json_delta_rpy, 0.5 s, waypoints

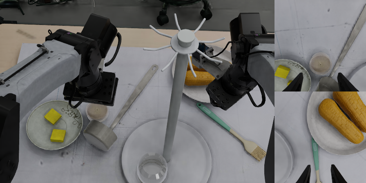R 396 -193 77, 21 13 -97, 68 -73 5, 38. L 382 98 77, 22 -2 -98, -10 -99 -1, 63. Camera -74 -21 818, 54 3 -84, 5 -100 0

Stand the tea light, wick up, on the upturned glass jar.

{"right": {"position": {"x": -8.8, "y": 6.8, "z": -5.9}, "rotation": {"roll": 2.4, "pitch": 2.1, "yaw": 1.3}, "grip": 0.38}, "left": {"position": {"x": 0.2, "y": -0.8, "z": 0.4}, "rotation": {"roll": -0.4, "pitch": 0.2, "yaw": -0.3}}}
